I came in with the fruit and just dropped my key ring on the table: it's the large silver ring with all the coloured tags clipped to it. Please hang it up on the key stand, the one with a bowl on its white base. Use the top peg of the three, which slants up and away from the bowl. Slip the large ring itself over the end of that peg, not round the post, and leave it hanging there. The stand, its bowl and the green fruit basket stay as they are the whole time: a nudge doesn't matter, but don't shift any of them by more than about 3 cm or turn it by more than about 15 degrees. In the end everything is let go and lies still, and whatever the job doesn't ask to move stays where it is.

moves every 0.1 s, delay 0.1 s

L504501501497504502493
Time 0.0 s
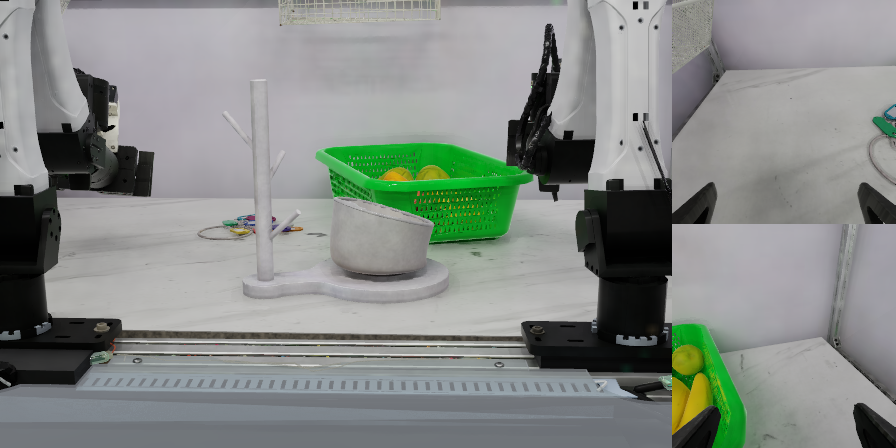C513 R583540554533504594594500467092 L420553558493535593600508504093

L509501502495507503493
L516501503491512506485
L521495506490517508488
L524491508489520510482
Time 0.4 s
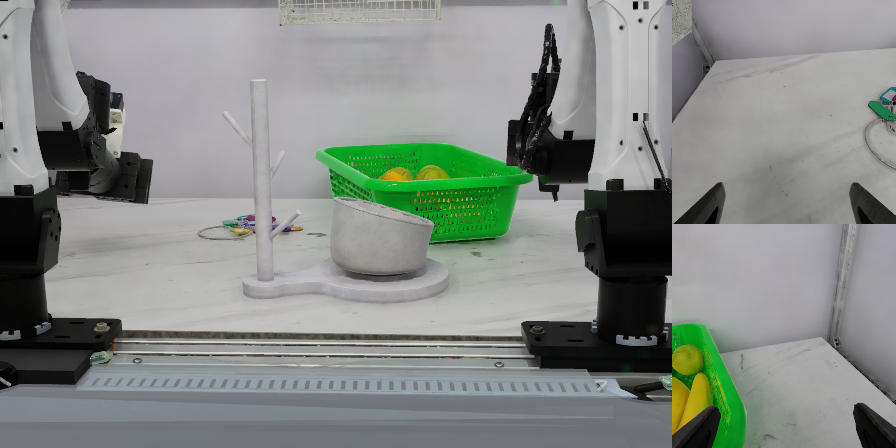C513 R583540554533504594594500467092 L422556558499543590599511496076

L526495506487521510488
L527501503485522511483
L528504500483522511489
L528503500483523511483
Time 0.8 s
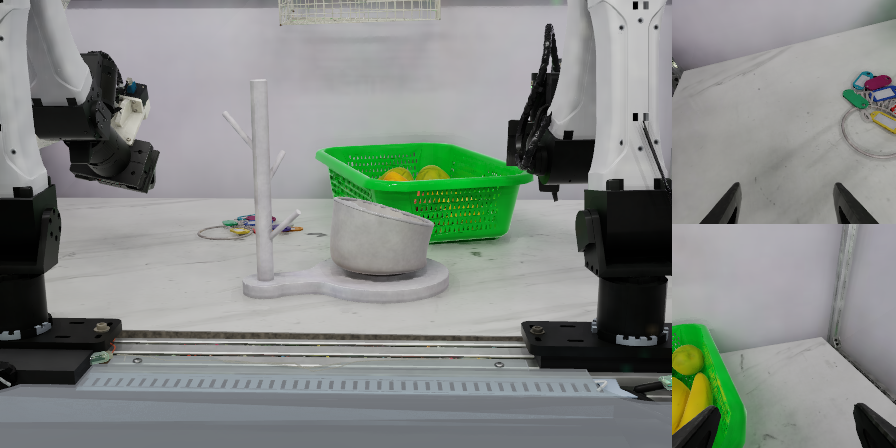C513 R583540554533504594594500467092 L429555561511554583595518475054

L528502499484523511488
L527505498483523511482
L527510496482523511488
L527512495481523511488
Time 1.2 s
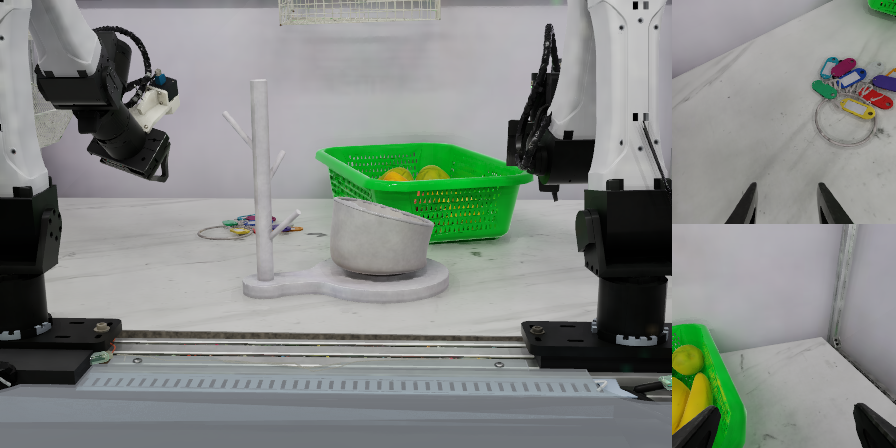C513 R583540554533504594594500467092 L437554563521566572586523454032

L526510494481523511494
L526508494481523511500
L526508493481523510500
L525509491481522510500
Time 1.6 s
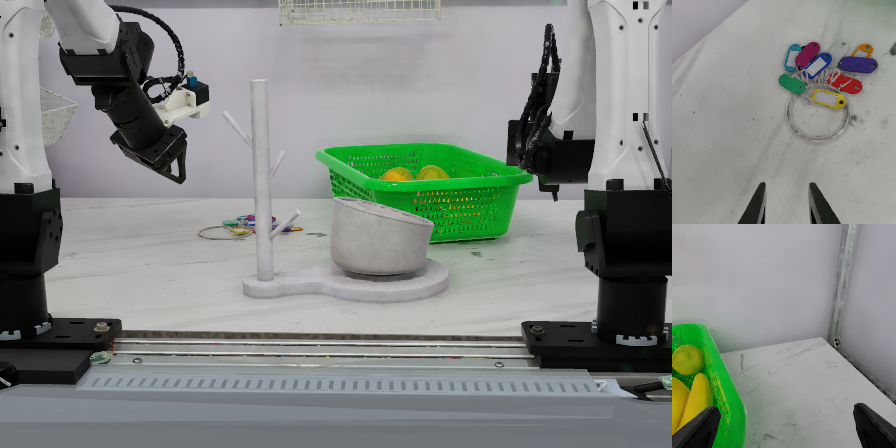C513 R583540554533504594594500467092 L444555565527578556572523434027

L524510489480522510500
L523509489480522511500
L523508489480522511500
L522507487480522510500
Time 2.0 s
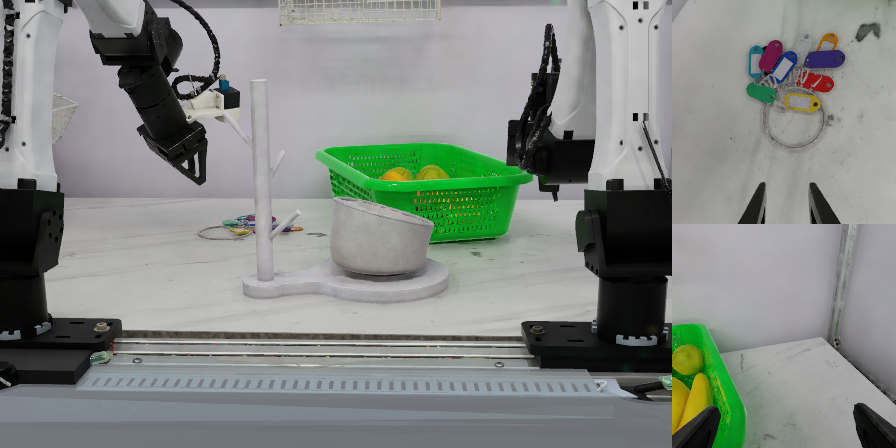C513 R583540554533504594594500467092 L452556567528588539555519418027

L520507484480521510500
L513507482483516508500
L510506481484515507500
L508506482485513506500
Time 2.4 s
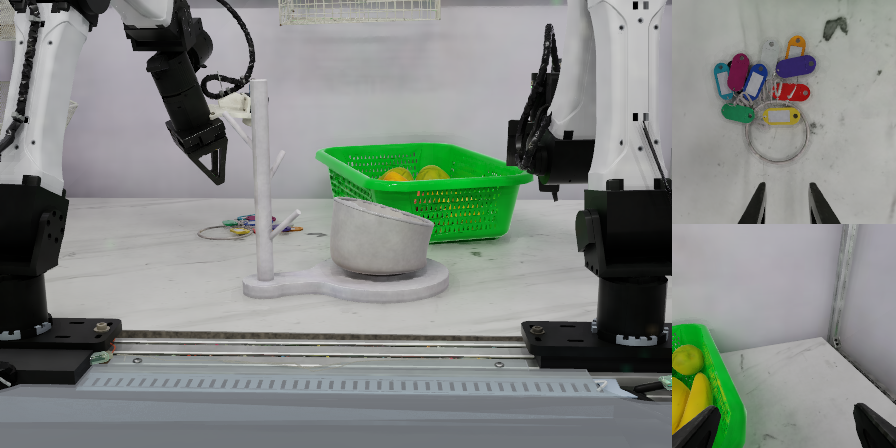C513 R583540554533504594594500467092 L458557567525594523539512409027

L508504486487512506500
L508504486488511506500
L505503484489508504500
L504502486490508505500
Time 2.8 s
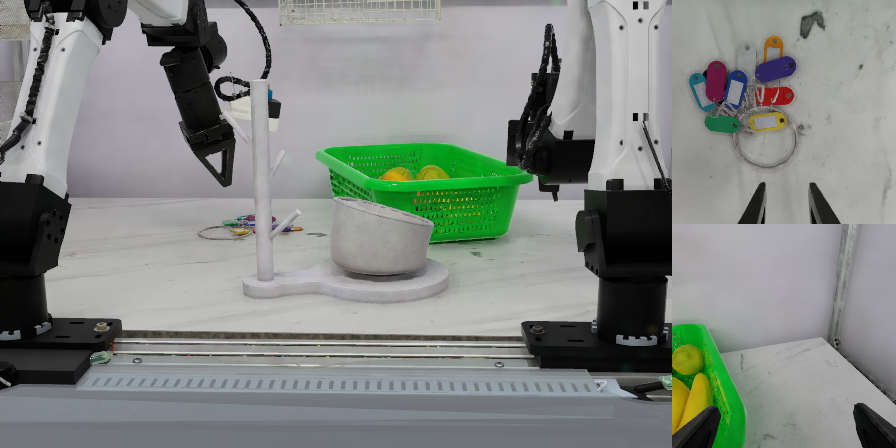C513 R583540554533504594594500467092 L461558567523596514529506405027

L504502487489508505500
L505502489489509505500
L503504487490507505500
L499504484491505504500
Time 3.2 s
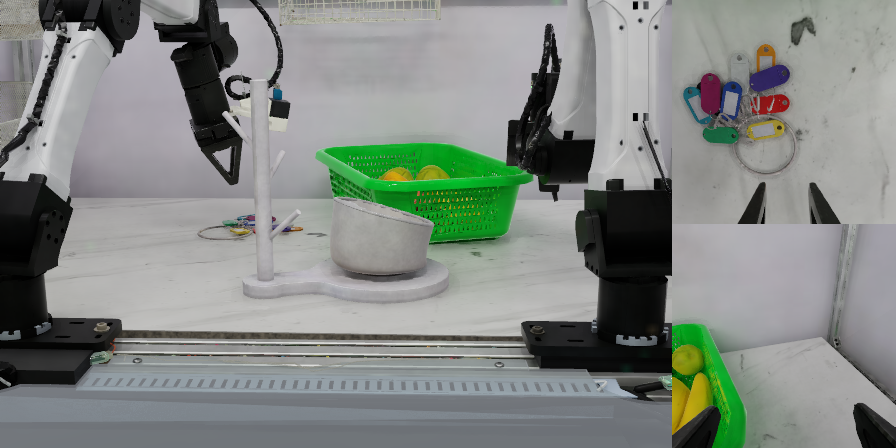C513 R583540554533504594594500467092 L464557568522597509523504403027

L497503484493503503500
L497501488494502502500
L498501490495501502500
L498501490495501502500
